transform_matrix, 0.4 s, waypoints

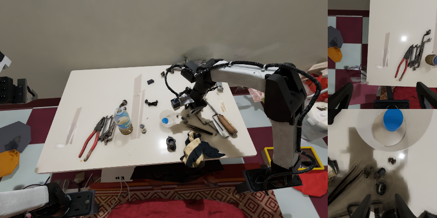R 325 -124 54, -10 24 -97, 96 28 -3, 34. L 273 445 307, 45 -1 -89, 0 -100 0, 94. Camera -77 43 691, 55 -7 -83, -12 -99 0
right matrix: -0.263 0.960 -0.097 0.325 0.931 0.279 0.237 -0.124 0.254 -0.028 -0.967 0.054; gripper: 0.034
left matrix: 0.893 -0.003 0.451 0.273 -0.001 -1.000 -0.006 0.445 0.451 0.005 -0.893 0.307; gripper: 0.094

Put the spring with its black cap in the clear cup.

right matrix: -0.217 0.974 -0.058 0.324 0.948 0.225 0.226 -0.130 0.233 -0.006 -0.972 0.022
left matrix: 0.893 -0.004 0.451 0.272 -0.001 -1.000 -0.006 0.445 0.451 0.005 -0.893 0.307
